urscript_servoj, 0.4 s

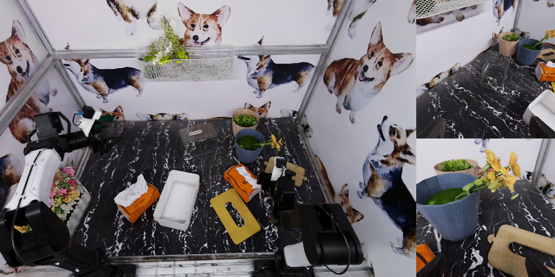R joints -1 82 10 57 4 3, 351 -318 111, 96 -7 -26, -8 -100 -3, 81. L joints 18 89 80 -35 62 39, 403 281 310, 60 -73 -33, -77 -64 1, 84. Camera -128 -48 882, 65 -1 -76, -3 -100 -1
servoj([-0.0236, 1.4283, 0.1750, 0.9921, 0.0664, 0.0539]) # right
rq_move(33) # right
servoj([0.3178, 1.5476, 1.3959, -0.6034, 1.0778, 0.6814]) # left
rq_move(24) # left

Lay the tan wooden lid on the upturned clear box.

servoj([-0.1179, 1.3132, 0.3076, 0.5694, 0.0422, 0.0734]) # right
rq_move(34) # right
servoj([0.3178, 1.5477, 1.3960, -0.6031, 1.0793, 0.6814]) # left
rq_move(22) # left
